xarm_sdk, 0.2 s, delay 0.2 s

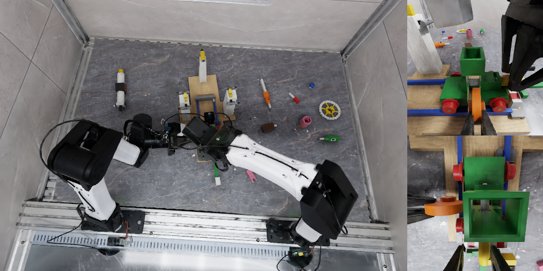R 249 -3 75, 26 6 -96, 19 -98 -1, 32. L 289 64 61, 17 -96 -21, -98 -18 0, 8. Camera 23 20 829, 34 1 -94, 6 -100 1
right.set_servo_cartesian([248.9, -3.3, 75.1, -179.7, -15.6, 10.8])
right.set_gripper_position(286)
left.set_servo_cartesian([289.4, 63.8, 60.5, 179.5, -78.1, -79.2])
left.set_gripper_position(75)

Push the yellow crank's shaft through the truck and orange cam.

right.set_servo_cartesian([251.3, -11.3, 58.6, -181.1, -14.4, 10.7])
right.set_gripper_position(283)
left.set_servo_cartesian([289.2, 63.8, 60.0, 179.1, -78.0, -78.9])
left.set_gripper_position(0)
